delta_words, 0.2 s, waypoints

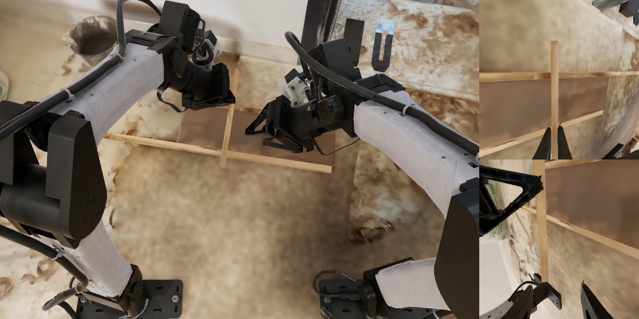R 12 578 293, -74 67 9, 67 74 -10, 45. L -49 602 391, 53 83 18, 85 -52 -9, 5. Camera 704, -4 92 39, 100 5 0

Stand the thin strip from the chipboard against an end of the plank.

R right 6 up 9 away 4 tipaway 1 cw 1 open 1 L left 29 down 16 away 29 tipaway 2 cw 1 tipleft 7 close 5
